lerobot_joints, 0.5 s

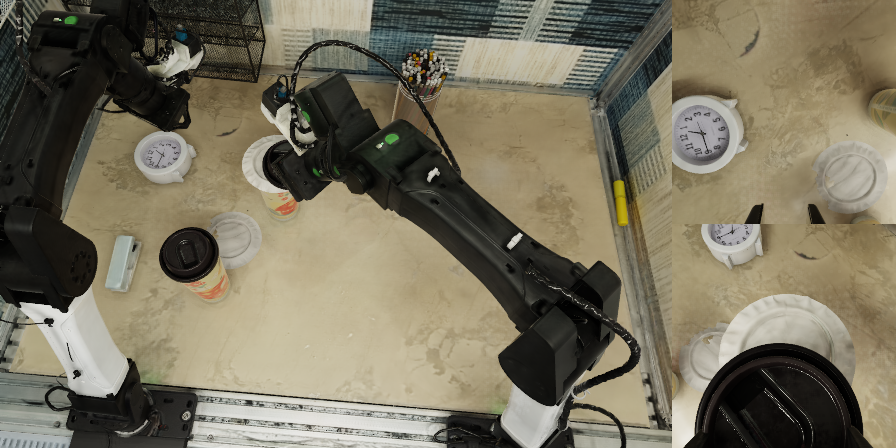R joints 45 109 105 -45 -4 -4, 360 65 240, 41 52 -75, 77 -64 -2, 65. L joints -3 113 119 -77 7 22, 437 269 223, 30 -14 -94, -43 -90 0, 22. Camera -19 -21 834, 43 3 -90, 8 -100 1
{"right_j1.pos": 44.9, "right_j2.pos": 108.8, "right_j3.pos": 105.3, "right_j4.pos": -44.7, "right_j5.pos": -4.1, "right_j6.pos": -4.5, "right_grip.pos": 70, "left_j1.pos": -2.5, "left_j2.pos": 113.0, "left_j3.pos": 118.6, "left_j4.pos": -77.3, "left_j5.pos": 7.2, "left_j6.pos": 22.3, "left_grip.pos": 23}

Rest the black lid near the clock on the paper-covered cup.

{"right_j1.pos": 44.9, "right_j2.pos": 110.3, "right_j3.pos": 105.6, "right_j4.pos": -43.9, "right_j5.pos": -3.2, "right_j6.pos": -4.3, "right_grip.pos": 54, "left_j1.pos": -2.5, "left_j2.pos": 113.0, "left_j3.pos": 118.6, "left_j4.pos": -77.3, "left_j5.pos": 7.2, "left_j6.pos": 22.3, "left_grip.pos": 24}
